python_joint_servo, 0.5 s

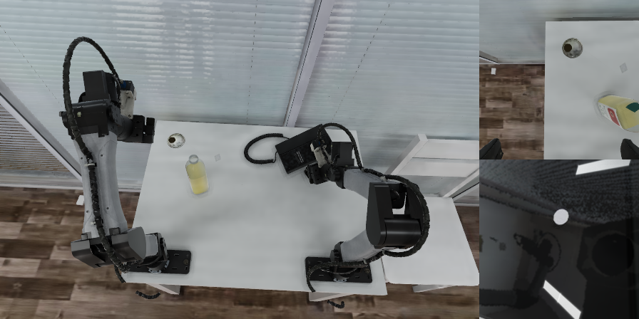R joints 2 90 38 -6 -11 -16, 342 -234 19, 51 21 -83, 37 -93 0, 66. L joints 13 76 99 -84 5 12, 272 326 310, 49 2 -87, 0 -100 -2, 93. Camera -168 43 952, 50 0 -87, 4 -100 2
right.servo_j([0.034, 1.563, 0.658, -0.108, -0.187, -0.284])
right.gripper.move(0.066)
left.servo_j([0.227, 1.330, 1.733, -1.472, 0.094, 0.206])
left.gripper.move(0.093)

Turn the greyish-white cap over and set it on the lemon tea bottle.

right.servo_j([0.040, 1.568, 0.639, -0.081, -0.164, -0.261])
